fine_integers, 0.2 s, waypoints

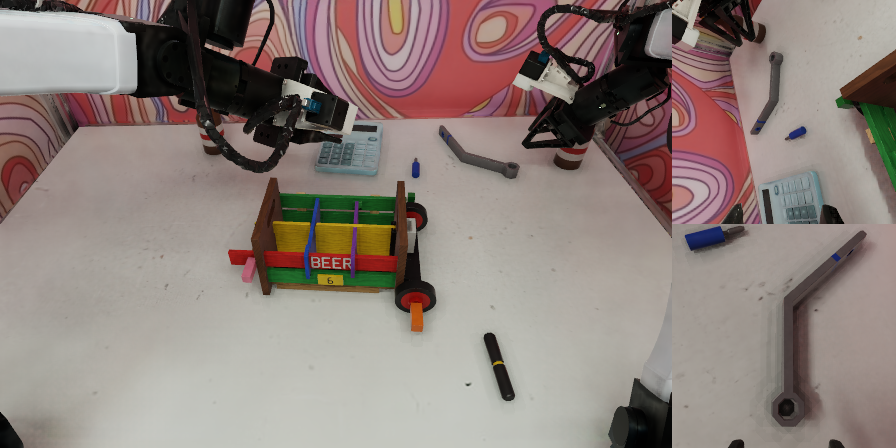R 519 -353 95, 41 51 -76, 85 -52 11, 36. L 371 -23 212, 34 -78 -52, -54 30 -79, 36. Camera -127 -34 495, 74 2 -68, 0 -100 -3
51935,-35274,9543,-23582,-13931,-9474,3617,37091,-2316,21170,-10564,25199,-15299,3615

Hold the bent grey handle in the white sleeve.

52423,-34610,8871,-23614,-13879,-9195,3742,37099,-2307,21170,-10567,25197,-15298,3640
